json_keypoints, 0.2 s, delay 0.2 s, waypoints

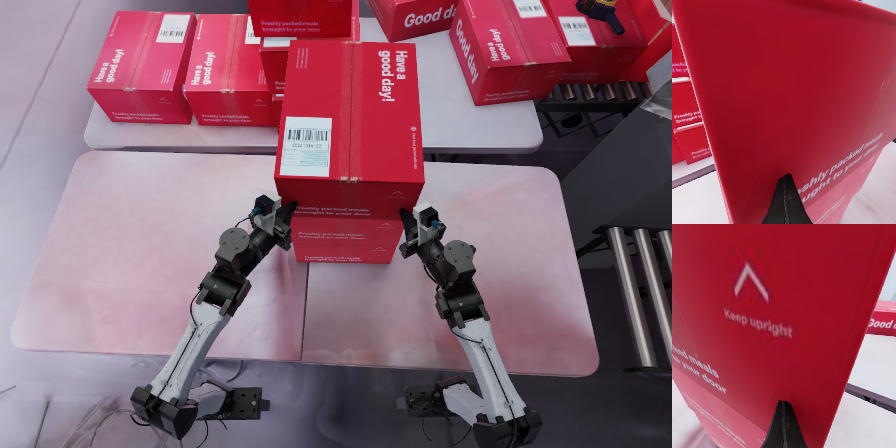R 391 -166 427, 88 46 -8, 46 -89 0, 0. L 403 87 446, 81 -59 -7, -59 -81 5, 0. Camera -17 0 1248, 42 -1 -91, -1 -100 1
{"right": {"points": [285.3, -221.2, 437.4, 386.5, -156.8, 427.3, 395.8, -174.5, 427.3]}, "left": {"points": [306.7, 158.0, 454.1, 397.6, 79.4, 446.2, 409.3, 95.6, 445.2]}}

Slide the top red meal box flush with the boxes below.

{"right": {"points": [307.0, -223.1, 432.9, 410.8, -162.9, 423.3, 419.4, -181.0, 423.4]}, "left": {"points": [337.0, 162.4, 432.3, 429.5, 86.3, 420.0, 441.5, 103.9, 419.4]}}
